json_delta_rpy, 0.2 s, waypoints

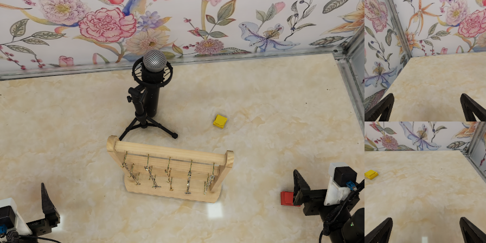R 360 -330 86, 93 -3 -36, -3 -100 1, 88. L 361 340 142, 97 22 -9, 20 -96 -19, 93. Camera 233 -2 766, 39 -3 -92, -9 -100 -1

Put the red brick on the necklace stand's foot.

{"right": {"position": {"x": -22.4, "y": 10.4, "z": 4.7}, "rotation": {"roll": 0.0, "pitch": 1.8, "yaw": 18.0}, "grip": 0.74}}
